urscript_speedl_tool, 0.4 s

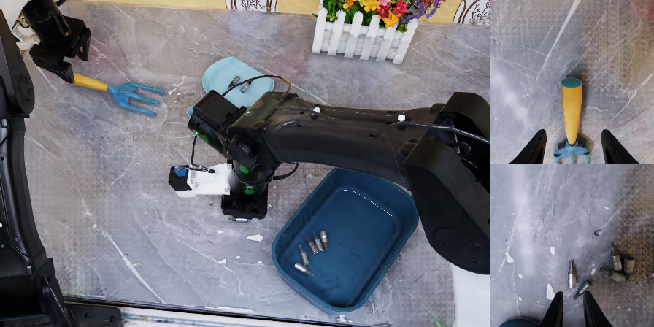R -15 672 332, -16 99 3, 6 -2 100, 20. L -349 667 645, 4 99 10, 32 -11 94, 55. Camera 726, -1 85 53, 100 1 0

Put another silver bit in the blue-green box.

speedl(in_tool([-0.008, -0.003, 0.037, 0.03, -0.02, 0.00]), a=5) # right
rq_move(201) # right
speedl(in_tool([0.000, 0.000, 0.000, 0.00, 0.00, 0.00]), a=5) # left
rq_move(100) # left
